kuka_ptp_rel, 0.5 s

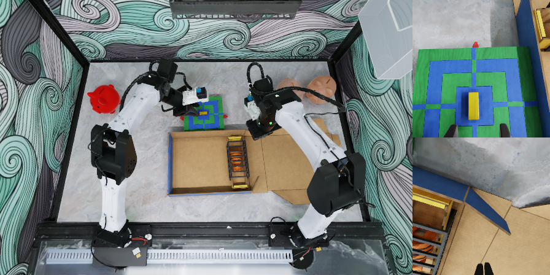R joints 20 111 91 -69 0 -3, 347 -177 110, 3 2 -100, 39 -92 0, 0. L joints -18 134 115 -56 38 65, 448 51 98, 2 -65 -76, -100 -3 0, 32. Camera 39 10 893, 35 0 -94, 0 -100 0

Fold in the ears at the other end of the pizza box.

R: PTP_REL {A1 -1.39, A2 9.01, A3 4.31, A4 4.63, A5 -0.14, A6 -1.45}
L: PTP_REL {A1 0.00, A2 0.03, A3 -0.20, A4 0.22, A5 0.04, A6 0.00}
L: GRIP(32.8)
